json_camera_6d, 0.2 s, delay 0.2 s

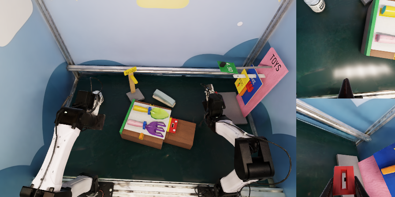R 371 -8 974, 38 -48 79, 83 -21 -52, 28. L -231 110 808, 6 21 98, 99 11 -8, 0. Camera 963, -1 -56 -83
{"right": {"position": [0.371, -0.008, 0.974], "rotation": [-0.414, -0.852, -0.320, 0.827, -0.206, -0.523], "gripper": 0.028}, "left": {"position": [-0.231, 0.110, 0.808], "rotation": [0.120, -0.972, 0.204, 0.991, 0.105, -0.080], "gripper": 0.000}}

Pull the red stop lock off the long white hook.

{"right": {"position": [0.370, 0.062, 1.054], "rotation": [0.067, -0.911, -0.407, 0.980, 0.137, -0.146], "gripper": 0.017}, "left": {"position": [-0.231, 0.110, 0.808], "rotation": [0.120, -0.972, 0.202, 0.991, 0.105, -0.081], "gripper": 0.000}}
